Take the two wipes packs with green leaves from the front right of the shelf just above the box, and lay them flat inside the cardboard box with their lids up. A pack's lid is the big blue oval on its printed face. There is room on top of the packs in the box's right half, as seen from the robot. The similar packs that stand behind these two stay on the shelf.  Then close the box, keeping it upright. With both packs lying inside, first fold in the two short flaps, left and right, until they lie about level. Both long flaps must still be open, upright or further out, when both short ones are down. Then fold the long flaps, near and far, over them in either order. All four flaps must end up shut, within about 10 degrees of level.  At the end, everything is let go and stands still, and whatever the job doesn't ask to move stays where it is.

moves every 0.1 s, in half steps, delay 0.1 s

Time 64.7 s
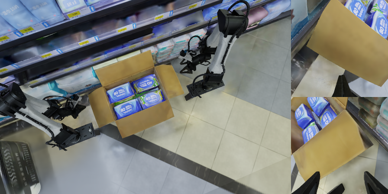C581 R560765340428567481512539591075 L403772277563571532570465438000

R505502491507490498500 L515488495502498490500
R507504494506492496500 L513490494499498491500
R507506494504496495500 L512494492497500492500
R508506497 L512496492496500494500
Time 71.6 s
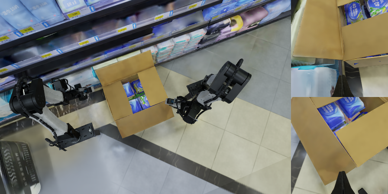C581 R539754278434573515521499598000 L420755304567561543527534410000

R490494503502506507500 L502484522517506500500
R492496499 L500486523515504501500
R495496496 L499488521513502501500
R498498495 L497490518510500502500
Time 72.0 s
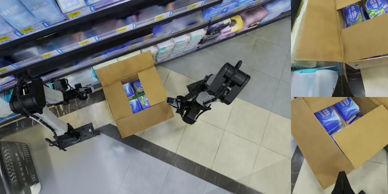C581 R538754278432571518523498597000 L420753306568558544525537411000

R500500496 L498494512506500500500
L498498506
hold
hold
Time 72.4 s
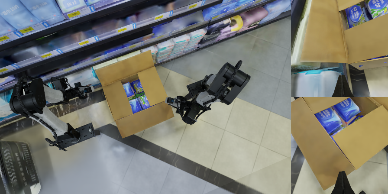C581 R538754278432571518523498597000 L420753307568557545525540412000

hold
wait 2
R517516483511508504500 L495500518519506507500
R535530469524518509500 L491500540541514516500
R542542439529516513500 L490504548550518519500
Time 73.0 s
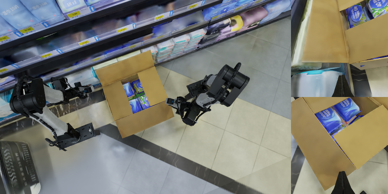C581 R540757273432570520523495597000 L420753309568556547522545414000

R542540439532516516500 L491504552554520521500
R536544450533514515500 L491502552553520518500
R529552457534510513500 L490502550553518518500
R514566475535506509500 L492504548549516517500
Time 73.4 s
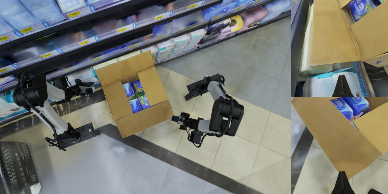C581 R545768254428564528526487596000 L419756316569550553510566425000

R501576487536504507500 L496506545545516517500
R489582496535502505500 L501508548537512514500
R482582495531498503500 L506510547532508512500
R466568511522496504500 L519518541519502507500
